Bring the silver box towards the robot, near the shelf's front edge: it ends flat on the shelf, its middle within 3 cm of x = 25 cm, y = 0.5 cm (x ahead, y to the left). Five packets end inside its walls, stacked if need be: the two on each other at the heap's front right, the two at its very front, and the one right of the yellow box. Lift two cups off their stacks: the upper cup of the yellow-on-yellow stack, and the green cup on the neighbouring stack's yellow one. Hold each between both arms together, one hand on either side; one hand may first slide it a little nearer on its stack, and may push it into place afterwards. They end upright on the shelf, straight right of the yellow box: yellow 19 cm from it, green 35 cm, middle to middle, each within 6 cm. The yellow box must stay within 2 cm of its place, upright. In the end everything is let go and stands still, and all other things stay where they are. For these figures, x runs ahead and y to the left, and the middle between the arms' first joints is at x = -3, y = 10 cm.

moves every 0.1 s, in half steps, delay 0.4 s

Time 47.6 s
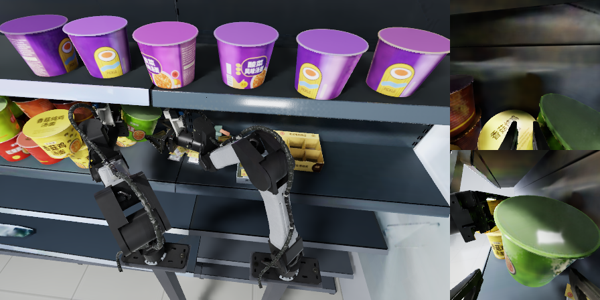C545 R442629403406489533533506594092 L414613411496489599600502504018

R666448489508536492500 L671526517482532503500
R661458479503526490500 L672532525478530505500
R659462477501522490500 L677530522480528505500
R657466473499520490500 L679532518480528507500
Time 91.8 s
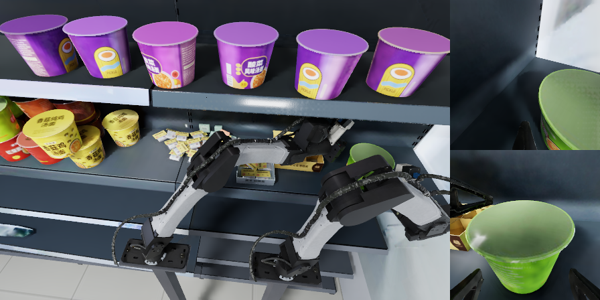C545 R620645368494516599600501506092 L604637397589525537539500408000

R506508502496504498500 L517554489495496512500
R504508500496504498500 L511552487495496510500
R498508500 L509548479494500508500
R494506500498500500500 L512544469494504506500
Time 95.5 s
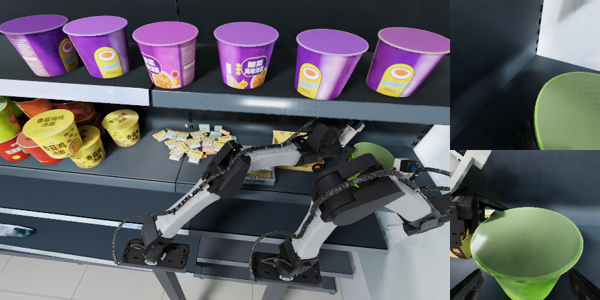C545 R620643370494516599600502506093 L612641399588528538540500408000

R506452494504502494500 L539504452498516500500
R506460494504502496500 L539520452496516502500
R502470496 L536534456496516504500
R498472498506500496500 L532536458496514504500
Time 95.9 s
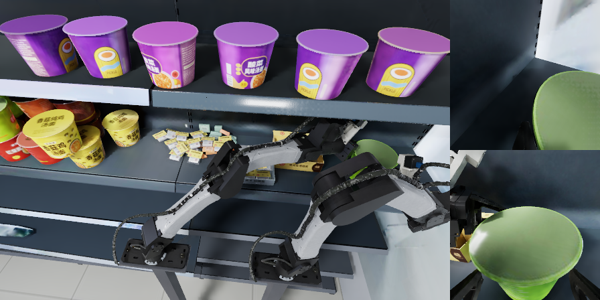C545 R621639370494517598600502506093 L613636398588528538540499408000

R496474500506498496500 L528536458496514504500
R494474500508498494500 L526536459494514504500
R494476498508498494500 L526538459494514504500
R494476498508498494500 L524538459494514504500
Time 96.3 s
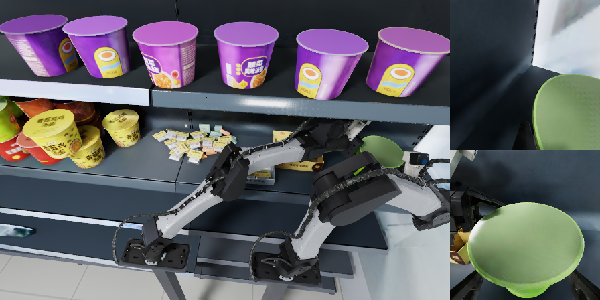C545 R623636370496518598600501504093 L615632397589525537539499408000

R492478498506496494500 L524540459496514504500
R492478498506496494500 L524540459496514504500
R494478500508496492500 L524540459494514506500
R494476500508496492500 L524538459494514504500
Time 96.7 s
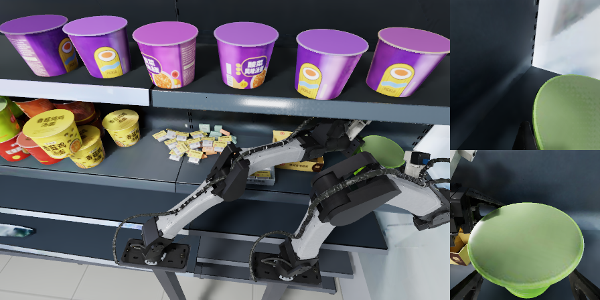C545 R623636370497518598600502503093 L616632397589524537539499408000

R494476500508496492500 L524538459494514504500
R496520500505496490500 L526562461496514504500
R500564502503496488500 L528586460496514504500
R496572502503496490500 L526596461496514506500
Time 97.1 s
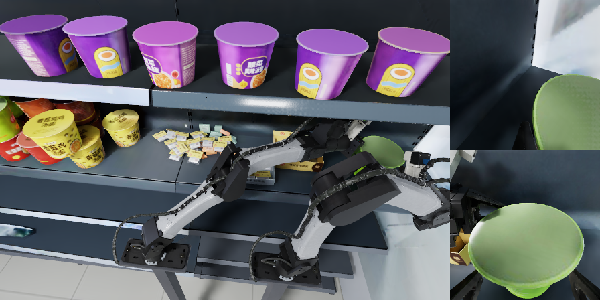C545 R623636369497518598600503503093 L616632397589525537539499408000

R494562502504496496500 L524582459494514506500
R494528504506496494500 L524548461498514500500
R492522502504496500500 L524544459496514502500
R496524500502498504500 L517544473496510504500
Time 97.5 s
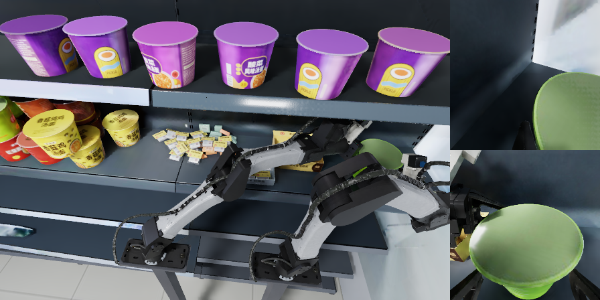C545 R623641369497519598600501503093 L616638397589527537539499408000

R498526498498500506500 L509544485496506506500
R502528496496502508500 L504548496496504508500
R504530494494504508500 L498552504496502508500
R512518495496506508500 L485490525503504490500
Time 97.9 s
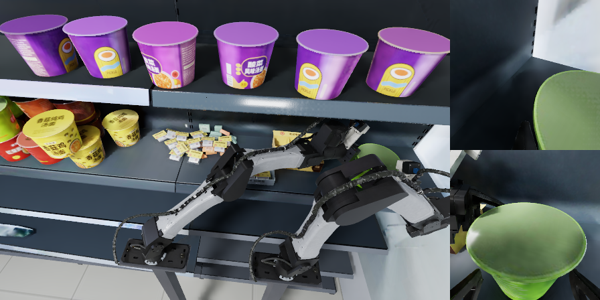C545 R623645369498518598600497503093 L616642397589527537539499408000

R518506499496510506500 L470426544512504471500
R528500502496524504500 L460388542518502455500
R534498504498538500500 L452340539525496441500
R530498494500562498500 L428328548525482441500
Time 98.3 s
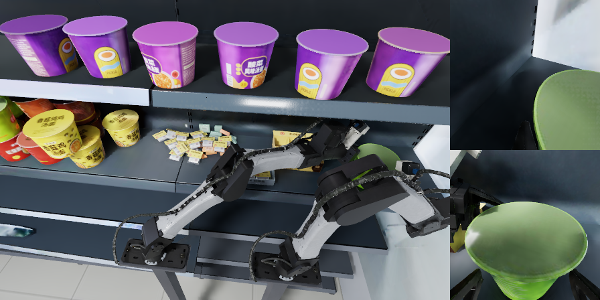C545 R624645369498518598600496503093 L616643397589527536538499408000

R533490484502584494500 L413340553523472445500
R525496477500594494500 L370372537516464461500
R524498471500596494500 L333400527509458475500
R530498470500590492500 L301414517505454484500
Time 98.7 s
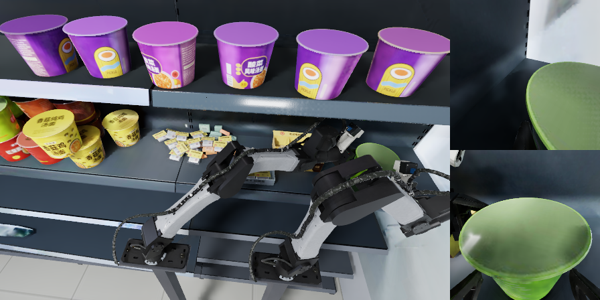C545 R623648371503520598600502496093 L613642395593517531532498405000

R536500470500582492500 L288404513507454482500
R567488484502572492500 L285416520505450484500
R590476497505566490500 L283440526503448488500
R604472504507564490500 L282476536498440498500
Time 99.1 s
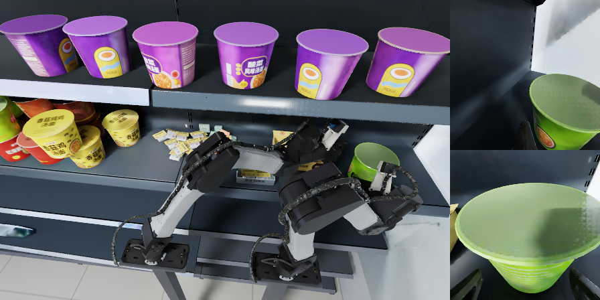C545 R617652372533525591594503465093 L596633391592507538538499408000

R612464506509564487500 L278510540492432508500
R612458504509564485500 L278520542491430511500
R608458502509562483500 L276526542489430513500
R602462502511558485500 L274530540489432513500
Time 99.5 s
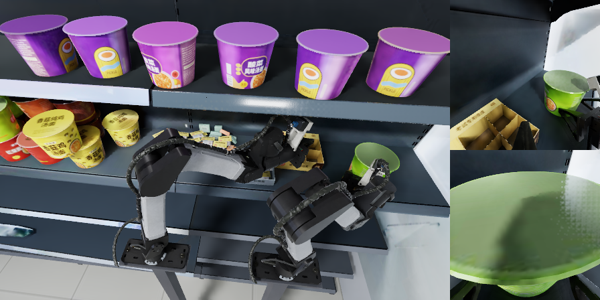C545 R619655375553529580583503444093 L565624385586504551552499414000

R600464503511556485500 L276534536489432515500
R598468501509554487500 L277540528487434515500
R596472501507552490500 L281546522485436517500
R592480497506548492500 L282554512483438517500
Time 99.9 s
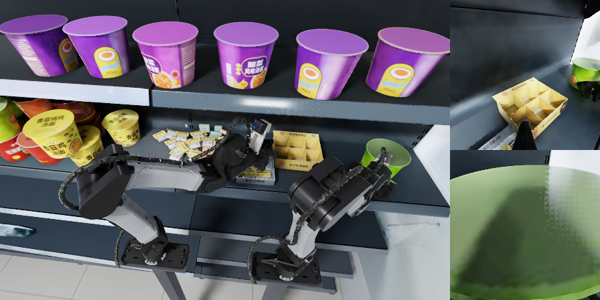C545 R629656382567531568571501429093 L533624385570508570571499429000

R586490497504546494500 L286560504479440517500
R570488490504540494500 L295558493475442513500
R553484485506532494500 L305552483470442510500
R516482463506524494500 L318550474468446510500
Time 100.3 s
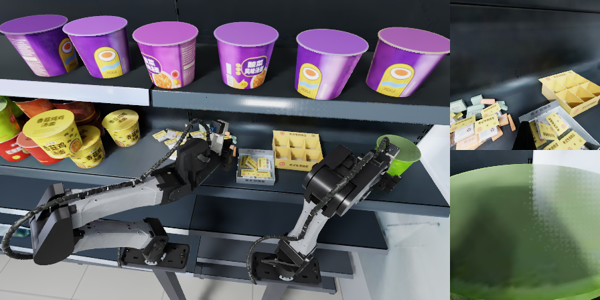C545 R639656388577531556559500419093 L502624386550510586586499449000

R487482447506520496500 L326540465468448508500
R459472438504510494500 L332524463476446505500
R443456439504498492500 L344520460480450503500
R447426441509486485500 L360528470480456503500
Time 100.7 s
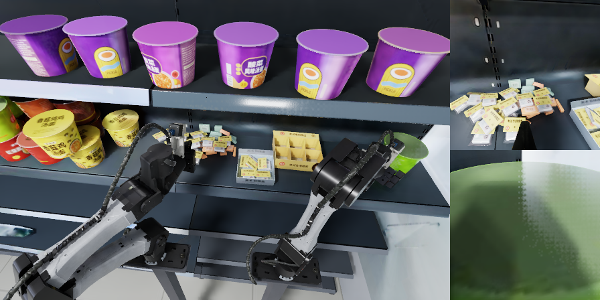C545 R646657391582532548551498414093 L470627384524515596597498476000

R451416443511478483500 L373528479480460501500
R465422444511482483500 L417514488486474501500
R479432447509488485500 L446504497490484503500
R494456460505496488500 L470492498498488504500
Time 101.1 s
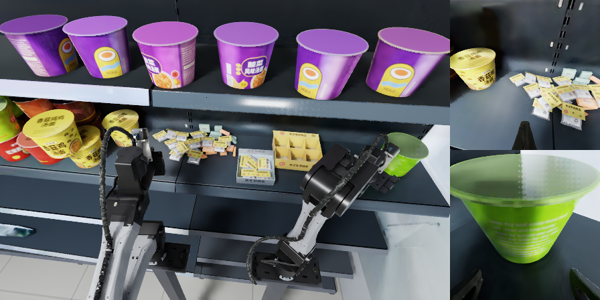C545 R637655385580534549553498415093 L440630380488526596599498513000

R504472466504504492500 L472484494504486506500
R517478475506510492500 L474484493504486506500
R525474481507514490500 L474482493504486506500
R527472481509516489500 L474484493504486506500
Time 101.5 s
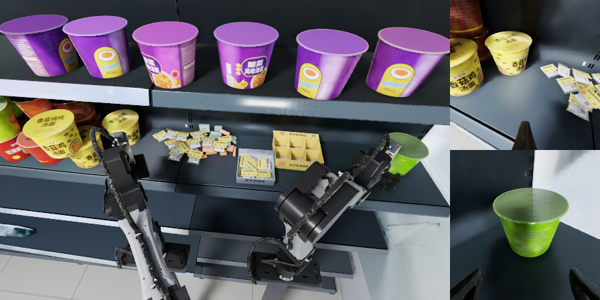C545 R629643379575526561563500423093 L427635378475534591596497527000

R527472481509516489500 L474484493504486506500
R527472479509516489500 L474484493504486506500
R527472479507516490500 L474484493504486506500
R527472479507516490500 L474484493504486506500
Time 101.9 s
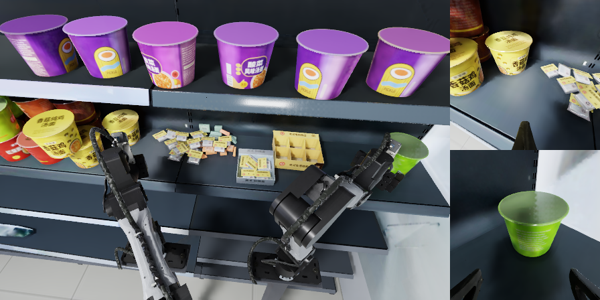C545 R628642379573525563565500424093 L427635378475534591596498527000

R527472479507516490500 L478486493504488506500
R527472479507516490500 L486488495502492504500
R529472478507516490500 L490492497502494504500
R525472481509514489500 L494492496500494504500
R519476487508510492500 L494494496
R517480489508508492500 L494494496
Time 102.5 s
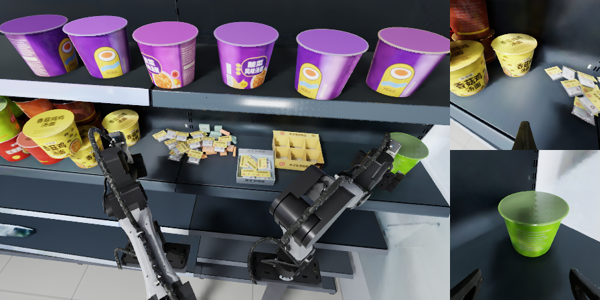C545 R628642379574525563565500424093 L425634378472533590595498531000

R515482489506508494500 L496494496
R513484489506508494500 L496494498
R513484489506508494500 L498494498
R513484489506506494500 L498494498
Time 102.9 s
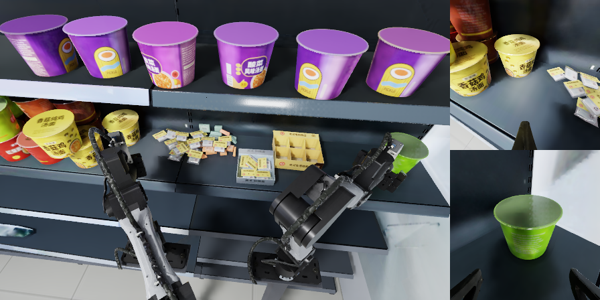C545 R629640378576523561563499422093 L424634378470532590595499532000

R512484491506506494500 L498494498
R512486491506506496500 L496494498
R512486491506506496500 L496494498
R512486491506506496500 L498494498
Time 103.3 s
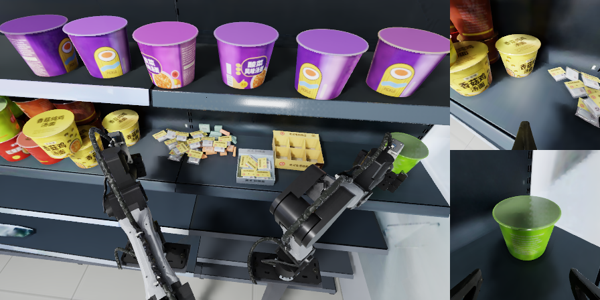C545 R629640378576523560562499422093 L424634378469532590595499533000

R512486491506506496500 L498494498
R512486491506506496500 L498494498
R512486491506506496500 L498494498
R510488491504504496500 L498494498
R508490494 L498494498
R504494498 L498494498
R502496500 L498494498
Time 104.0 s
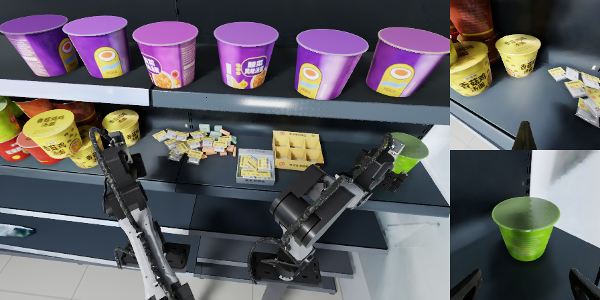C545 R630640377577522560562499421093 L424634378469532589594499533000

L498494498
R453508511498480502500 L486476503510510507500
R405518519494458508500 L474458509519522513500
R341514521495432510500 L430442496527518521500
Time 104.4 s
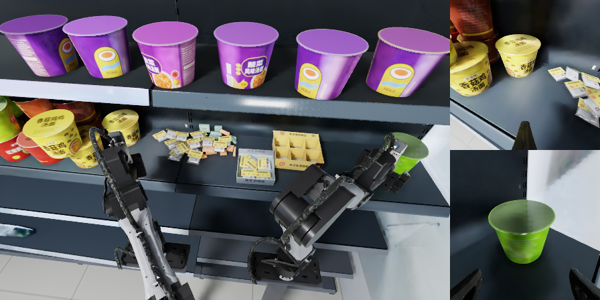C545 R631639376578520559561500420093 L424634378469532589594499533000

R297510521495416510500 L407438491529520524500
R277508522495408510500 L389430482531514524500
R275512520493406510500 L387424484531512522500
R285520518491412511500 L389426486529512524500
R292526513489416511500 L385424484527508525500
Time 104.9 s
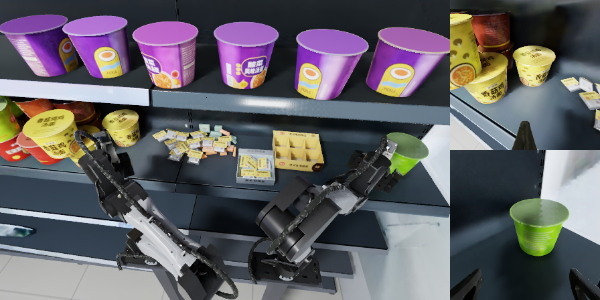C545 R619636376567519571573501431093 L412629375462523589592501539000

R309530516491430511500 L381432480521514521500
R325526516493444510500 L379442481515520515500
R327522529497448510500 L377456481509528510500
R332512537500450506500 L379474483506532504500
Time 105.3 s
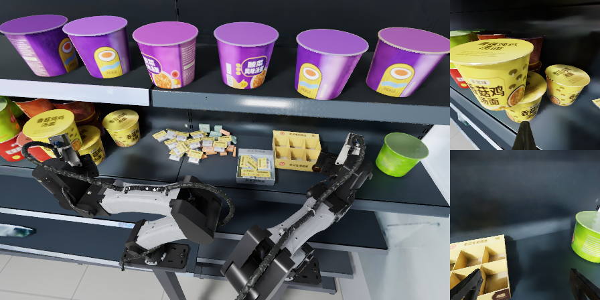C545 R587628379532514594595500468093 L388623370458510590591500543000

R328500539506448506500 L395478490504532504500
R326482537512448503500 L406486495504532500500
R319468532516446503500 L441496515502536496500
R313454528522444505500 L466502532500540492500
